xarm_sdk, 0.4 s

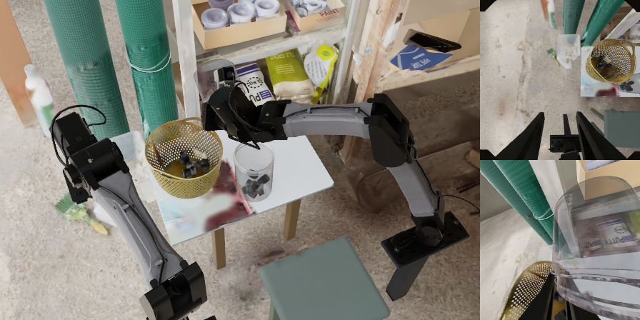R 456 55 548, 89 14 -44, -2 -94 -34, 15. L 274 367 651, 50 -1 -86, -3 -100 -1, 50. Camera -409 373 1566, 54 -25 -80, -42 -91 0
right.set_servo_cartesian([455.6, 55.2, 547.9, -142.2, -56.5, -34.1])
right.set_gripper_position(142)
left.set_servo_cartesian([274.5, 366.6, 651.2, -179.6, -30.3, -1.9])
left.set_gripper_position(458)

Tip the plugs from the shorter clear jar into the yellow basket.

right.set_servo_cartesian([447.4, -15.3, 538.2, -143.0, -17.3, -47.9])
right.set_gripper_position(0)
left.set_servo_cartesian([274.4, 366.5, 651.1, -179.5, -30.4, -1.9])
left.set_gripper_position(462)
